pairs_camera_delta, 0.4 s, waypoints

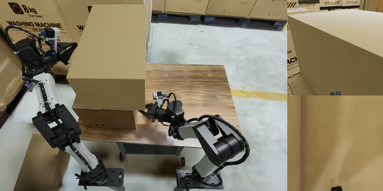R -23 61 818, -94 -25 24, 9 50 86, 0. L -306 -226 748, 68 -59 43, 73 55 -40, 0. Camera 891, -2 -55 -83

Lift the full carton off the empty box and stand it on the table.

R: position x=+12 y=-52 z=+25 rotation rx=+1.6 ry=+0.7 rz=+2.5 | L: position x=+2 y=-12 z=+2 rotation rx=-0.4 ry=+0.3 rz=-0.4
